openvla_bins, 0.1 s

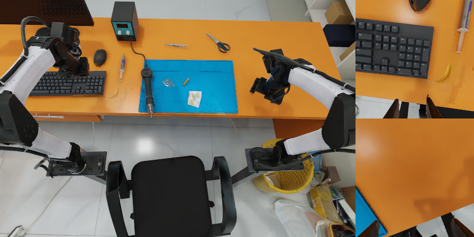R 364 -94 890, 6 25 97, 89 43 -16, 81. L -382 -178 834, -5 10 99, 99 -13 6, 29. Camera 841, 1 -42 -91

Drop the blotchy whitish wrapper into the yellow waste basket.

117 127 128 127 127 125 227 128 128 128 128 128 128 84
